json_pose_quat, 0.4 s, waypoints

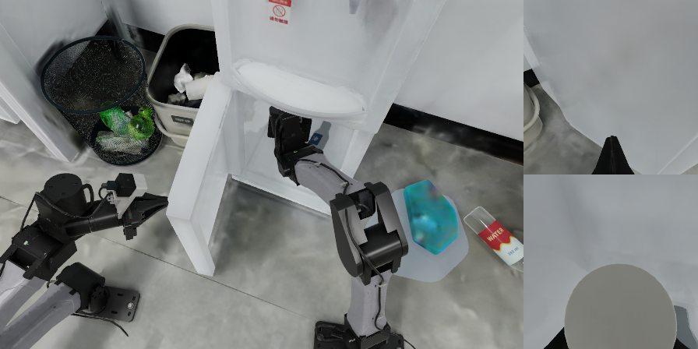R 514 -84 149, 91 2 -41, 2 -100 -1, 56. L 179 137 240, 48 -84 -25, -87 -49 0, 0. Camera -98 -93 939, 47 6 -88, 15 -99 1
{"right": {"position": [0.514, -0.084, 0.149], "rotation": [0.011, -0.841, -0.006, -0.541], "gripper": 0.056}, "left": {"position": [0.179, 0.137, 0.240], "rotation": [0.307, 0.682, -0.400, 0.530], "gripper": 0.000}}

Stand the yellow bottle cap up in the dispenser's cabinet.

{"right": {"position": [0.514, -0.083, 0.130], "rotation": [0.004, -0.851, -0.017, -0.525], "gripper": 0.016}, "left": {"rotation": [0.307, 0.681, -0.400, 0.530]}}
